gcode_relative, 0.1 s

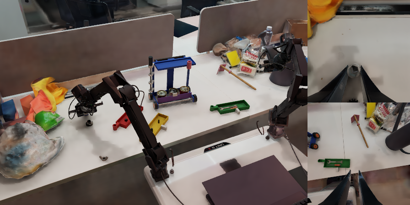R 214 -380 226, 56 -6 -82, -11 -99 0, 17. L 516 492 23, 64 1 -77, 2 -100 1, 27. Camera -663 619 930, 73 -32 -60, -40 -92 0

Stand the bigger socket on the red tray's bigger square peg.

T1 G91 G1 X0.0 Y0.0 Z0.0 A0.0 B0.0 C0.0 S16.3
T2 G91 G1 X0.1 Y-0.6 Z3.3 A0.0 B0.0 C0.0 S11.3
